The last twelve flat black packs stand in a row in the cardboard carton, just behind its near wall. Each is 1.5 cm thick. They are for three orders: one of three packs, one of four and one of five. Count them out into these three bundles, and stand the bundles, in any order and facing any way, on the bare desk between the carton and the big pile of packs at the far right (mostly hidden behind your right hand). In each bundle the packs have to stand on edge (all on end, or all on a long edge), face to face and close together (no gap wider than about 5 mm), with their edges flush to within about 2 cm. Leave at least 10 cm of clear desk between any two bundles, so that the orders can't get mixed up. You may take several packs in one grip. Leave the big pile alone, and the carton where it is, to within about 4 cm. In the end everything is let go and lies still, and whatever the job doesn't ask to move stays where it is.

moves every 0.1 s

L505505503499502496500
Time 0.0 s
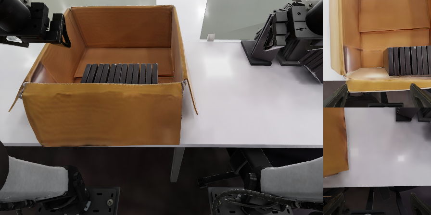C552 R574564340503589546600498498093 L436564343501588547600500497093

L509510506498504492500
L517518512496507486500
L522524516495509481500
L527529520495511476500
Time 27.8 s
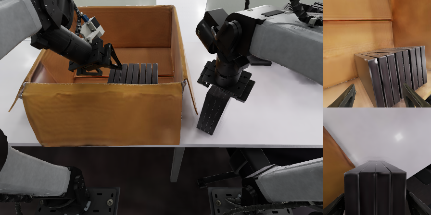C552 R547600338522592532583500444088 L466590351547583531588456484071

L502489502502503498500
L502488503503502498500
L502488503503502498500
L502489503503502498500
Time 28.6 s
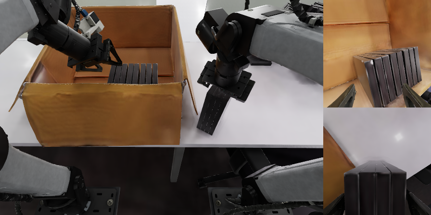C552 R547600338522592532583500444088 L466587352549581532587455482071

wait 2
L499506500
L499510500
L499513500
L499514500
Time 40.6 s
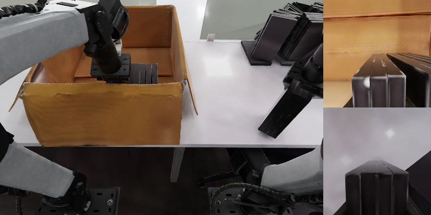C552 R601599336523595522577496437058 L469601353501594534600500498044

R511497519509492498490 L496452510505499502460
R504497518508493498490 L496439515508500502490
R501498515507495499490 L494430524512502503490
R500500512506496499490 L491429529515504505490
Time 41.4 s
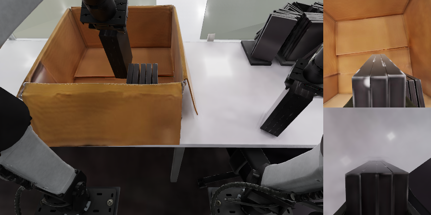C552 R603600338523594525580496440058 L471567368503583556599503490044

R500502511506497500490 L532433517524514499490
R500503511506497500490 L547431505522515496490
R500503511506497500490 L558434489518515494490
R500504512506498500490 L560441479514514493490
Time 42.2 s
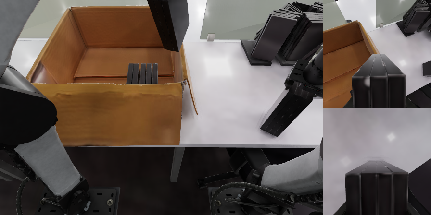C552 R602600337523594526580497440058 L510540356533567566590497457044

R501503513505498500490 L558491470500506493490
R501503513505498500490 L557505474498505494490
R501503513505498500490 L550525482494503498490
R501503512505498500490 L545537489492502501490
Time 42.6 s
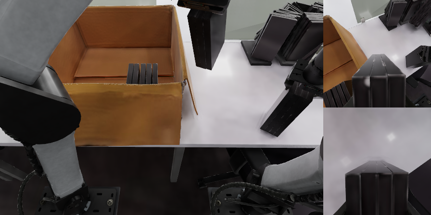C552 R602600337523594526580497440058 L527544345541571558585493449044

R501503512505498500490 L538548495490501505490
R501503513505498500490 L537553497489501506490
R501503512505498500490 L534556497488502507490
R501503513505498500490 L531558496488503508490
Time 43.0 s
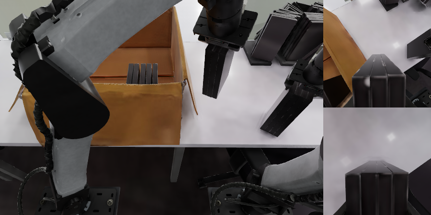C552 R602600337523594526580497440058 L538564343533583546585496447044

R501503513505498500490 L527559495488503509490
R501503512505498500490 L524561495489504510490
R501503512505498500490 L519557495490503509490
R501503513505498500490 L515553496492503507490
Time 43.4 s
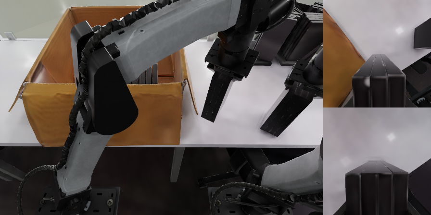C552 R602600337523594526580497440058 L546589340520593531583501444044

R501503512505498500490 L511539499496502503490
R501503512505498500490 L509528502
R501503512505498500490 L509511504501501497490
R501503512505498500490 L509499505502500495490
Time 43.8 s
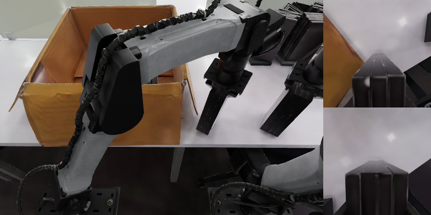C552 R602600337523594526580497440058 L546601339515595526582503443044

R501503512505498500490 L508490505503500494490
R501503512505498500490 L507490504503500495490
R501503512505498500490 L504491503503500496490
R501503512505498500490 L503491502502500497490
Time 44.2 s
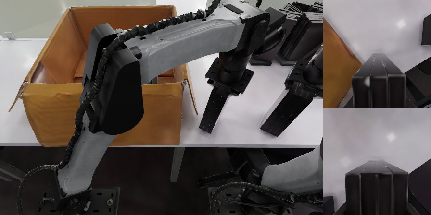C552 R602600337523594526580497440058 L548601340517595527582501443044

R501503512505498500490 L502492502502500497490
R501503512505498500490 L501491501
R501503512505498500490 L501491501
R501503512505498500490 L500492500
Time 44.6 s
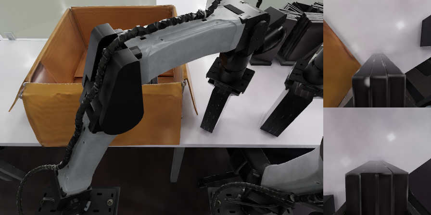C552 R602600337523594526580497440058 L549600340518594528582501443044

R501503512505498500490 L499493500
R501503512505498500490 L499493500
R501503512505498500490 L499496500
R501503512505498500490
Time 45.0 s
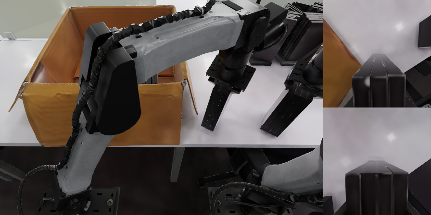C552 R602600337523594526580497440058 L549598340520594529582500443044

R501503512505498500490
R501503512505498500490 L500502500
R501503512505498500490
R501503512505498500490
R501503512505498500490
R501503512505498500490
R501503512505498500490 L500503500
R501503512505498500490 L500506500
R501503512505498500490 L500507500
R501503512505498500490 L500508500
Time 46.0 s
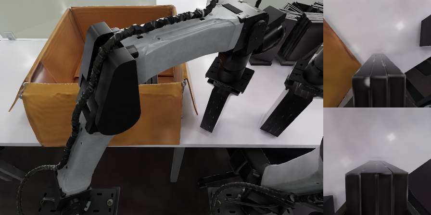C552 R602600337523594526580497440058 L548600340519594528582501443044

R501503512505498500490 L500505501
R501503512505498500490 L501504501
R501503512505498500490 L501502501
R501503512505498500490 L501501501
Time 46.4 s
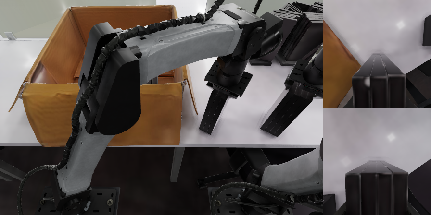C552 R602600337524594527580497440058 L548603340518594528582501443044

R501503512505498500490 L501501501
R501503512505498500490 L501502501
R501503512505498500490 L501504501
R501503512505498500490 L501506501
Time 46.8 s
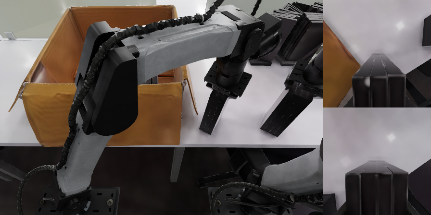C552 R602600337524593527580497440058 L548603340519594528582500443044

R501503512505498500490 L501508501
R501503512505498500490 L502510501
R501503512505498500490 L502512501
R501503512504498501490 L500500500
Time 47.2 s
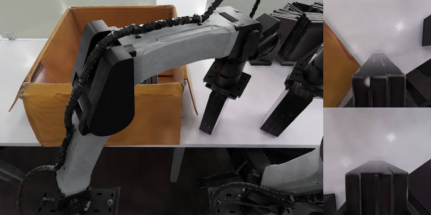C552 R602600337524593527580497440058 L548603340520594529582500443044

R501503512504498500490
R501503512505498500490
R501503512505498500490
R501503512505498500526 L500500500500500500526
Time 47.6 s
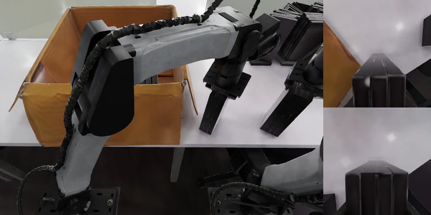C552 R602600338524593527580497440059 L548603340520594529582500443044

R501503512504498500526 L500500500500500500526
R501503512504498501523 L501500500500500500523
R499500508503498501500
R498498505503498501500
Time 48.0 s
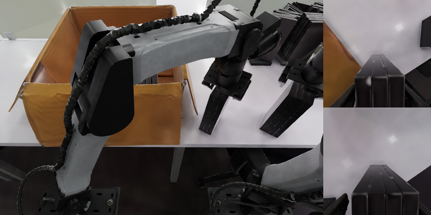C552 R603602340523593530581499441083 L548602340521593529582499443068

R498498501 L499504499
R498499499 L499504499
R499498498 L499504499
R500498498 L498504499
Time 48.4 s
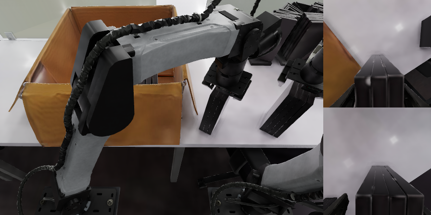C552 R603602341522592531582500442083 L548602340521593529582499443068

R500498498 L498504499
R500498498 L498504500
R500498498 L498504499
R500498498 L498504500
L498504500
L499503500
L499502500
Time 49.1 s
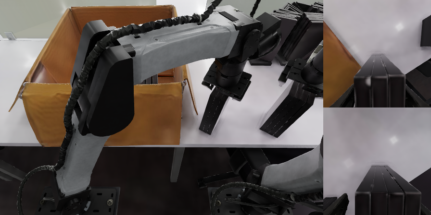C552 R603601341522592531582500442083 L548603340521593529582500443068

L499502500
hold
hold
hold
hold
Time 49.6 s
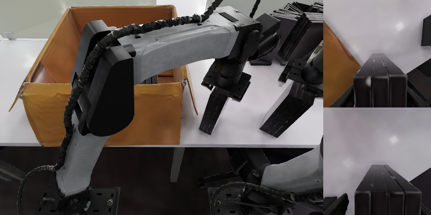C552 R603601340522593531582500442083 L548603339520594529582500443068

R502499499500501499511
R504498498500501499511
R504498498500500499506 L500487500
R503498498 L500474499
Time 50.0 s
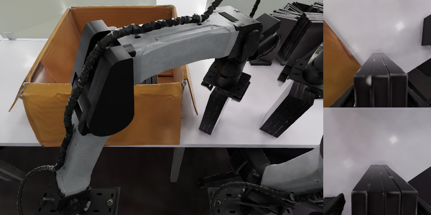C552 R603601340522593531581500442093 L547602339520594528582500443068

R501486499 L492456496501497500500
R500475499 L483446492501495501500
R490463495501497499500 L455454489501491503500
R479459491501494498500 L433462488501488504500
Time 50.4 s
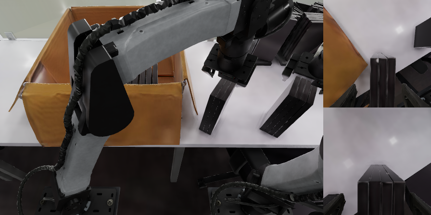C552 R603596340523592531581499442093 L545589339521593531584500445068

R454470490500489499500 L416468492501486503500
R435481493499486500500 L413462501503485500500
R425488500499486501500 L414464509504485498500
R427492503499490502500 L416470508504486498500
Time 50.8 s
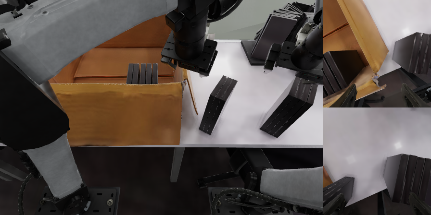C552 R581586339516591539592501460093 L515578338514593535592502460068

R431492506498493502500 L417478505503488499500
R433489509499495502500 L418480502503490500500
R434485513501497502500 L420482500502491499500
R434487514501497502500 L421485498502492499500
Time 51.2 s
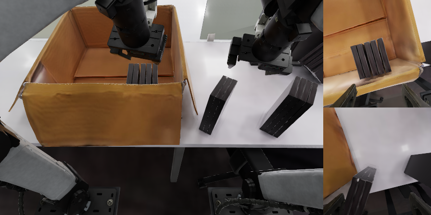C552 R556582342507591541597504475093 L487572341508591540597502476068

R433490513500497501500 L421488495501493499500
R433491512501497501500 L423490493501494499500
R432493512501497500500 L425491493501495498500
R432494511501496500500 L427492493502496498500
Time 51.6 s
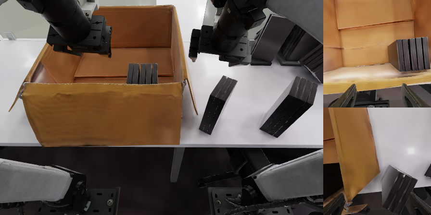C552 R532578346500591542599506487093 L458568341502590543600501493068

R431496511501496500500 L436493494502498498500
R430497511501495500500 L446493496502500499500
R430500511500494501500 L463493499502503499500
R430502511499493502500 L473491501502504499500
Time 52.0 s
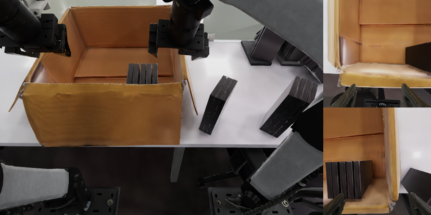C552 R511577349494591542600508497093 L439568339497590543600501504068

R439509511498494502500 L489491503503506498500
R446516509497494503500 L498491504503506498500
R463524505496496502500 L505492503503506498500
R474527503497498502500 L505492502503504498500
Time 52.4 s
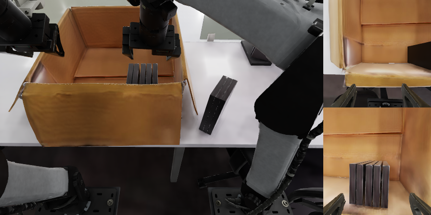C552 R494580352488592538599511505093 L435567339499590543600501501068

R483519503 L504492503503503498500
R488515502 L503492503503503499500
R490509502 L502493502503502499500
R491508502 L501496501
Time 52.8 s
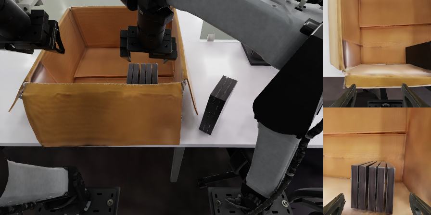C552 R492582352487591538599512505093 L436566340501590545600500499068

R492509501
R493509501
R494509501
R496508501
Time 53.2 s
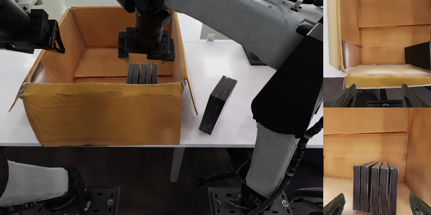C552 R490584352487591538599512505093 L436566340501589545600499498068

R498505501
hold
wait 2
R497504503
R494509506501499500500
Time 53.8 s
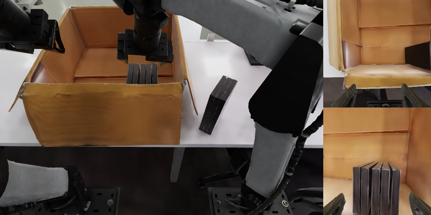C552 R490585353487592538599512505093 L436566340501589545600499498068

R495514507
R497516507
R498513505
R498509505
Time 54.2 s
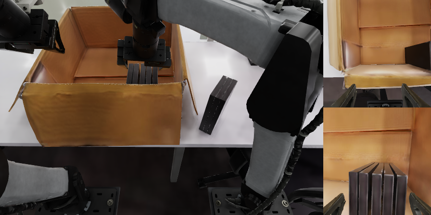C552 R489590354487592537599512505093 L436566340501589545600499498068

R496506504
R494503503
R494500503
R495502502
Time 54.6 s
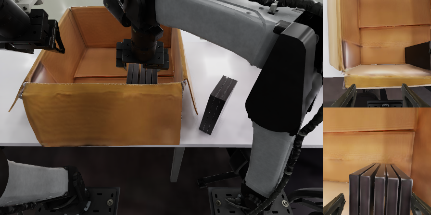C552 R488592354487592538599512505093 L436566340501589545600499498068

R498504502
R499504502
R500507502
R500503501
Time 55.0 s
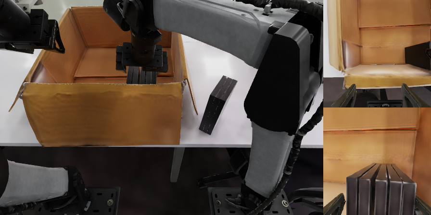C552 R487595354487592537599512505093 L436566340501589545600499498068

hold
R500497502
R500497501
R501497501
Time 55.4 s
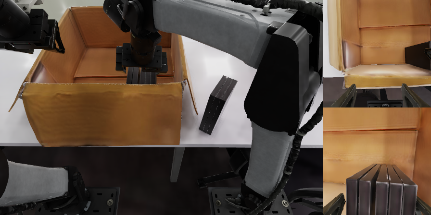C552 R487595354487592537599512505093 L436565340501589545600500498068

R501497501
R501497500
R501497500
R501497500
R501497500
R501497500
R501497500
R501497500
R501497500
R501497500
R501497500
R501498500
hold
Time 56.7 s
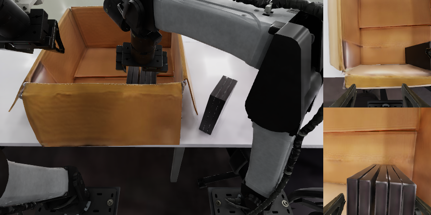C552 R487595355487591538599512505093 L436565340501589545600500498068

hold
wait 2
R500505500499501497500
R500508499499502494500
R502511499499503492500
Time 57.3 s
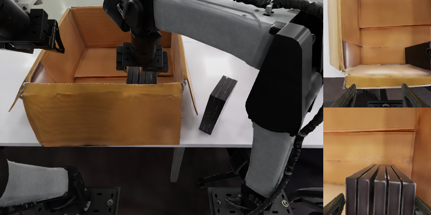C552 R487594354488591539599511505093 L436565340501589545600500498068

R502514499499504490500
R502516500499504490500
R502516501499504490500
R501512501499504493481
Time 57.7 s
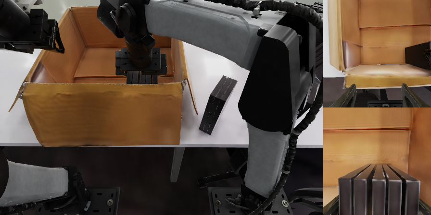C552 R488597353496592539600503503089 L436565340501589545600500498068

R500509502499503495481
R499507502499502497460
R499507502498502497460
R498507502498501497460
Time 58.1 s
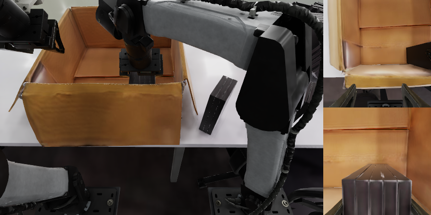C552 R488597353498592539600501501073 L436565340501589545600500498068

R498507502498501497460
R499507502499501498460
R500495502
R500484502
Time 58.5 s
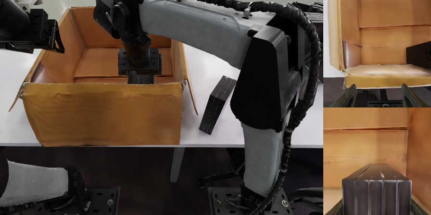C552 R487597354500592538600500501073 L436565340501589545600500498068

R502463504502500500490
R505444505506499503490
R511423508512499506490
R516414512516498507490
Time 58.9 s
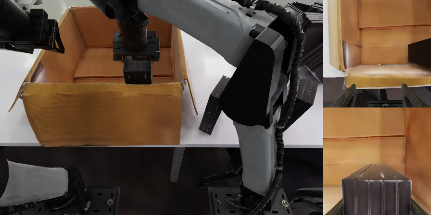C552 R486583356497590543600503501073 L436565340501589545600500498068

R522413515519497507490
R527414518521496507490
R533416521524496506490
R535413521527495507490
